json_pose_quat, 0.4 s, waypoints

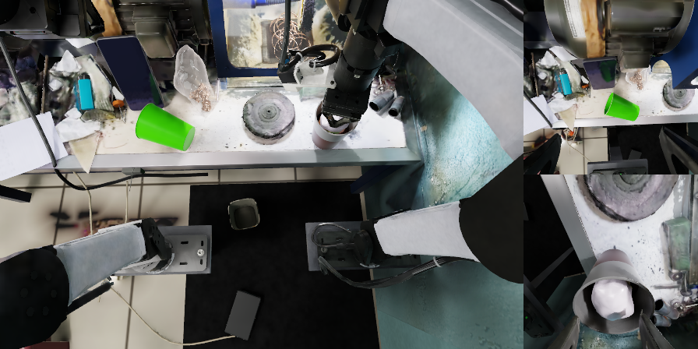R 245 -144 519, -3 0 -100, 96 -28 -3, 52. L 274 247 697, 47 -3 -88, -2 -100 2, 92. Camera -8 1 975, 28 -1 -96, -3 -100 0
{"right": {"position": [0.245, -0.144, 0.519], "rotation": [0.008, -0.800, -0.600, 0.012], "gripper": 0.052}, "left": {"position": [0.274, 0.247, 0.697], "rotation": [0.011, 0.970, -0.010, 0.243], "gripper": 0.092}}

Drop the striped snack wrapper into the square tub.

{"right": {"position": [0.237, -0.151, 0.498], "rotation": [0.012, -0.799, -0.600, 0.026]}}
